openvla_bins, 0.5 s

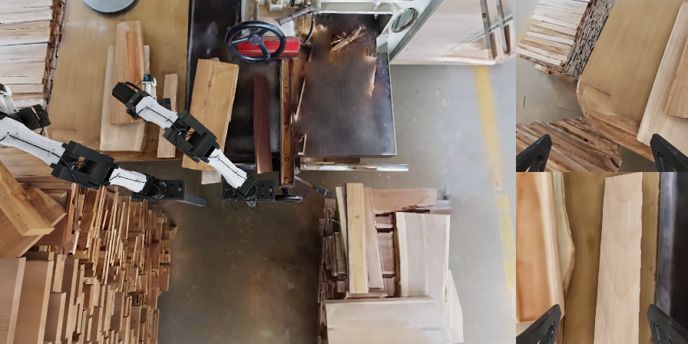R -398 -261 1069, -7 -28 96, 100 -3 7, 84. L -741 -174 870, -33 -32 89, 91 -35 22, 95. Camera 1087, 0 -17 -98

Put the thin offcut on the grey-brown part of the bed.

128 128 128 128 128 127 229 128 128 128 128 128 128 255
